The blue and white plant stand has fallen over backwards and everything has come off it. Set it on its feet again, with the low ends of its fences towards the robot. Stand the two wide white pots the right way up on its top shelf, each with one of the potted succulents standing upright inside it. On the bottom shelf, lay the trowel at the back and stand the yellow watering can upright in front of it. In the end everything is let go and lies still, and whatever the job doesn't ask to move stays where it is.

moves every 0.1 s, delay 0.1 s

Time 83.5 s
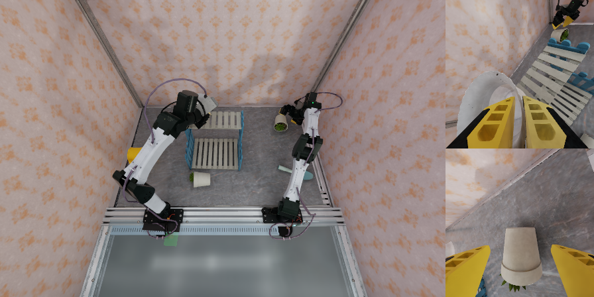C560 R597729438467582547585548477093 L478656389537557573561544434011

R496504500503500498500 L499502497494499504491
R495499503507500497500 L499507496492499506491
R497488508510501495500 L500516495489500507491
R501487509509502494500 L500521495489500507491
R500491510508502494500 L500521495491500506491
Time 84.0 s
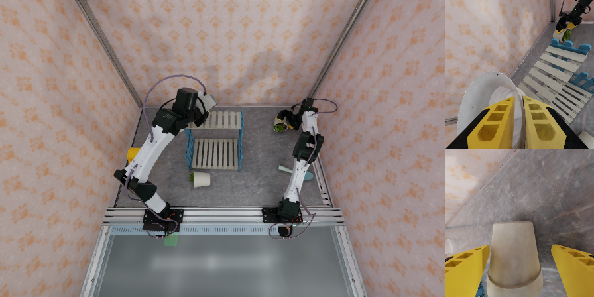C560 R594737435463581545583551477094 L477654389535559573561544435011

R499494509506502495500 L500518495493500504491
R499494508505503495500 L501516496494501503491
R501493507505503495500 L501517496495501503491
R503492506504504494500 L502518495495501503491
R504492505504504494500 L502517495495501503491
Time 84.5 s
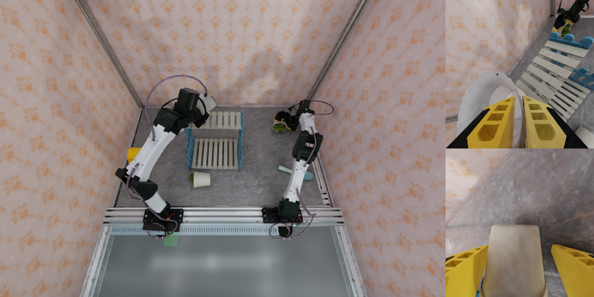C560 R591740436462580546583552480094 L477658389533563571561543433011

R504492505504504494500 L502511496497501502491
R503494505504503494500 L501508497
R503494505503503495500 L501508497
R503494505502503495500 L501504497
R503494505502503495500 L502501497
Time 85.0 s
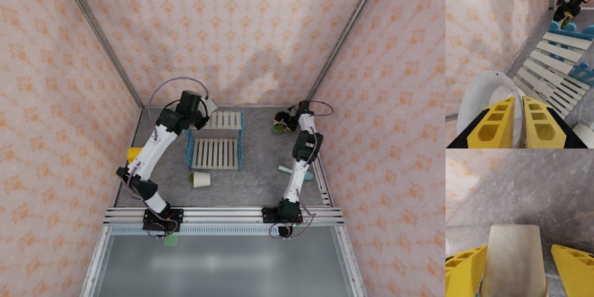C560 R591740436463579548584551480094 L477662389531566569560542432011

R503494505502503495500 L502500497
R503494505502503495500 L502500497
R503494505502503495500 L501500497
R503494504502503496500 L501500498
R503494503502502497500 L501499498
R502494503 L501498498
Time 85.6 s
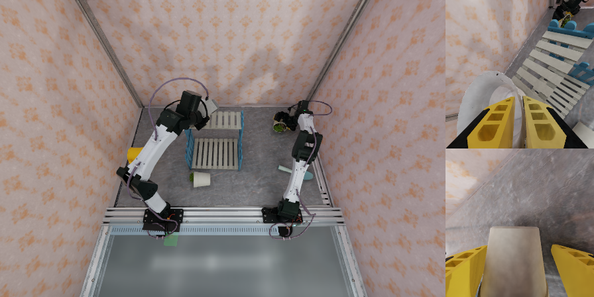C560 R591741437466581548585548479094 L477662388531566568560542432011

R502493502 L501498498
R502493502 L501498498
R501493501 L500498498
R501493501 L500498499
R501494501 L499498499
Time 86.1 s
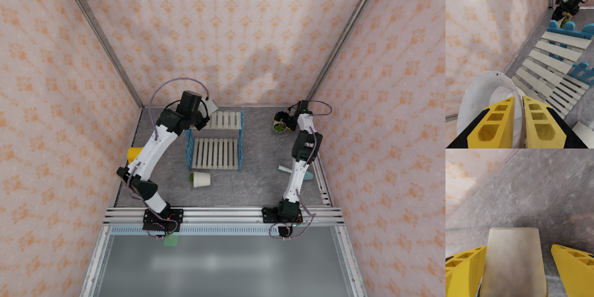C560 R591741437468581549585547478094 L477662388531566568559542432011

R500494501
R500495501
R500496501
R499497501
R499497501
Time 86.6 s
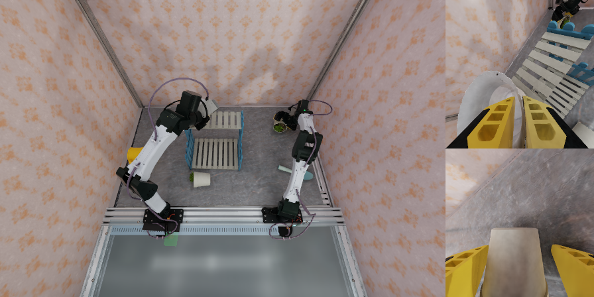C560 R592740437469581549586546478094 L477662388532566568559542432011

R498498501
R499498501
R499498501
R499498501
R498498501
R498498501
R498498501
R499498501
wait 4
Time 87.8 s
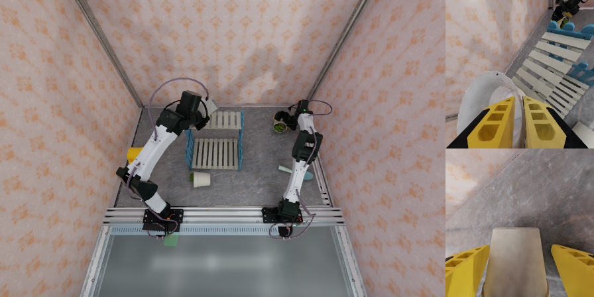C560 R591740437468581549586547479094 L477662388532566568559542432011

R501499501500500500493 L500500500500500500540
R501499501500500500493 L500500500500500500540
R500499501500500500486 L500500500500500500540
R500501500500500500486 L500500500500500500540
R500502498499501500486 L500501500500500500539
